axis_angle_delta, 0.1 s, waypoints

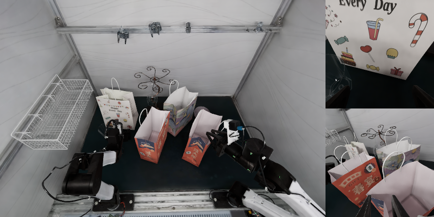R 199 -155 345, 81 55 -21, 50 -83 -22, 30. L 383 318 92, 89 10 -44, 11 -99 1, 94. Camera -124 65 890, 65 -2 -76, -2 -100 1

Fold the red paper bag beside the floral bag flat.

right position: -3.6 -3.4 -1.5; rotation: -0.09 -0.92 0.38 6.2; gripper: 3.8
left position: 0.0 0.0 0.0
